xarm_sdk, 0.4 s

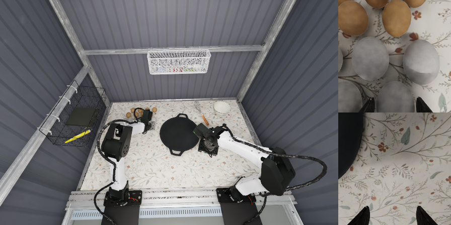R 223 -174 101, 18 -9 -98, -34 -94 2, 55. L 471 196 28, 60 0 -80, -1 -100 0, 50. Camera -132 45 890, 64 0 -77, -2 -100 -2
right.set_servo_cartesian([222.9, -174.2, 100.6, 178.6, -11.3, -19.4])
right.set_gripper_position(505)
left.set_servo_cartesian([470.9, 196.0, 28.5, -179.9, -36.8, -0.6])
left.set_gripper_position(458)

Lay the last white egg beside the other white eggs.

right.set_servo_cartesian([223.0, -174.0, 100.7, 178.6, -11.4, -19.5])
right.set_gripper_position(509)
left.set_servo_cartesian([415.5, 209.5, 76.1, -179.7, -36.6, -3.7])
left.set_gripper_position(447)
